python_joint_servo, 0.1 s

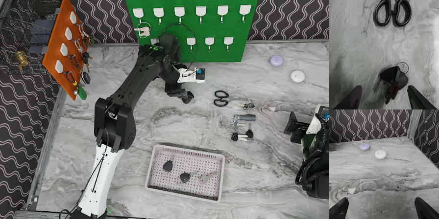R joints -2 90 14 57 6 5, 364 -343 88, 93 -16 -33, -18 -98 -4, 90. L joints -21 151 142 -67 25 71, 497 48 51, 6 -44 -90, -100 4 -9, 64. Camera -3 -1 868, 44 13 -89, 7 -99 -11
right.servo_j([-0.040, 1.567, 0.243, 0.992, 0.110, 0.083])
right.gripper.move(0.090)
left.servo_j([-0.373, 2.632, 2.474, -1.174, 0.432, 1.239])
left.gripper.move(0.064)

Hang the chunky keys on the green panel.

left.servo_j([-0.374, 2.640, 2.466, -1.201, 0.448, 1.242])
